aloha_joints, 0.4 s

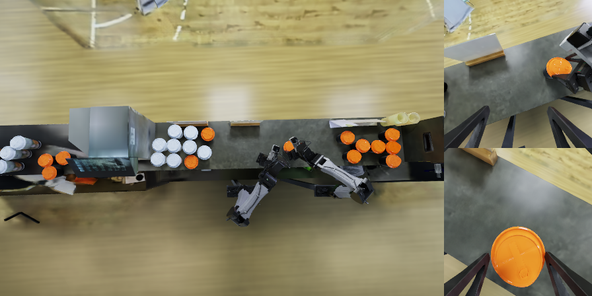R joints 47 98 67 -29 8 13, 298 -22 102, 42 26 -87, 52 -86 0, 91. L joints -38 62 64 -56 -11 -16, 243 165 235, 56 -19 -80, -32 -95 0, 91. Camera 197 450 1398, 8 0 -100, 0 -100 0
[-0.671, 1.085, 1.117, -0.981, -0.189, -0.276, 0.99, 0.816, 1.711, 1.161, -0.505, 0.146, 0.232, 0.99]

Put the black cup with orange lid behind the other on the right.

[-0.671, 1.085, 1.117, -0.981, -0.189, -0.276, 1.00, 0.807, 1.765, 1.155, -0.465, 0.138, 0.222, 1.00]
